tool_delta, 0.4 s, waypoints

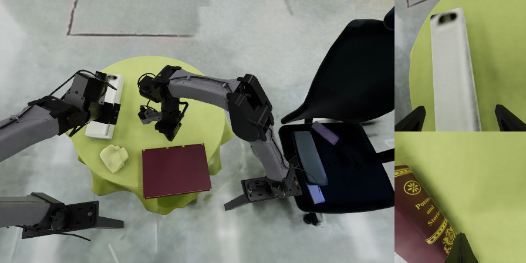R -39 677 302, -1 94 -34, 35 32 88, 0. L -271 614 377, -8 80 60, 98 18 -12, 88. Camera 719, 8 90 44, 100 -9 0

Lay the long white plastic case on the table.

R496489469500503499500 L535487524490511486501
